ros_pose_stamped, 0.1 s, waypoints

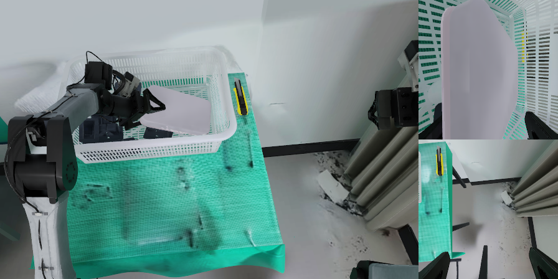R 276 -357 332, 51 -2 -86, -2 -100 1, 92. L 521 150 76, 27 -72 -64, -7 -68 73, 84. Camera -86 29 815, 56 -4 -83, -7 -100 0
right_pose: {position: {x: 0.2762, y: -0.3575, z: 0.3323}, orientation: {x: 0.964, y: -0.010, z: 0.265, w: 0.009}}
right_gripper: {position: 0.0922}
left_pose: {position: {x: 0.5209, y: 0.1497, z: 0.0760}, orientation: {x: 0.906, y: 0.024, z: 0.138, w: 0.400}}
left_gripper: {position: 0.0839}

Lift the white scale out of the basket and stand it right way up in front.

right_pose: {position: {x: 0.2762, y: -0.3575, z: 0.3324}, orientation: {x: 0.964, y: -0.010, z: 0.265, w: 0.009}}
left_pose: {position: {x: 0.5211, y: 0.1499, z: 0.0758}, orientation: {x: 0.898, y: 0.025, z: 0.132, w: 0.419}}
left_gripper: {position: 0.0735}
